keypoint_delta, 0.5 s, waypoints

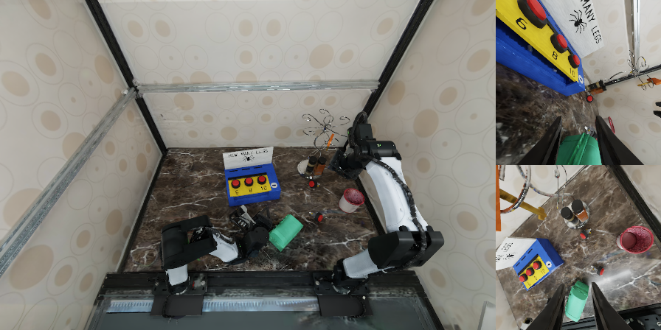R 334 593 479, -6 89 46, 84 30 -46, 35. L 58 765 388, 29 20 94, 52 -85 2, 45. Camera 883, -1 76 65, 100 1 0

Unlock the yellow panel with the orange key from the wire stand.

R449449512588464548583442549 L503516517415481518468480508
